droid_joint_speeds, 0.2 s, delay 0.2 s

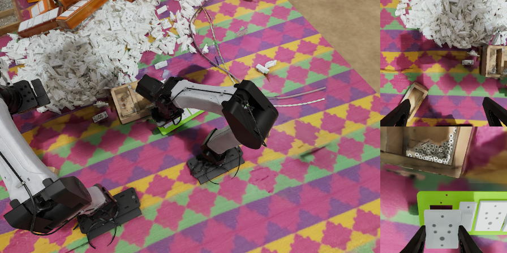R joints 30 71 40 -47 5 23, 204 -100 64, 23 3 -97, 12 -99 0, 42. L joints 12 78 98 -83 6 10, 282 242 309, 46 0 -89, 0 -100 0, 95. Camera -197 4 864, 38 -19 -91, -45 -90 1

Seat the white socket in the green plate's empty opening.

[-0.01, 0.01, -0.01, 0.03, 0.00, -0.01, 0.70, 0.00, 0.00, 0.00, 0.00, 0.00, 0.00, 0.00]
